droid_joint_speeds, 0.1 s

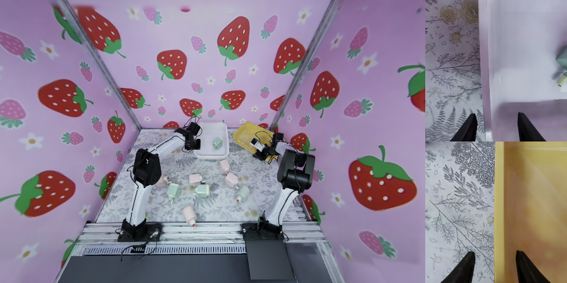R joints -19 118 81 -34 -29 -64, 450 -369 54, 43 38 -82, 75 -66 9, 46. L joints -28 134 118 -52 -4 -26, 486 59 82, 35 -11 -93, -4 -99 11, 45. Camera -53 -57 801, 64 0 -77, -1 -100 0

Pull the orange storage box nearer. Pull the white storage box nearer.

[0.00, 0.00, 0.00, 0.00, 0.00, 0.00, 0.99, 0.01, 0.08, 0.05, -0.08, 0.01, 0.00, 1.00]
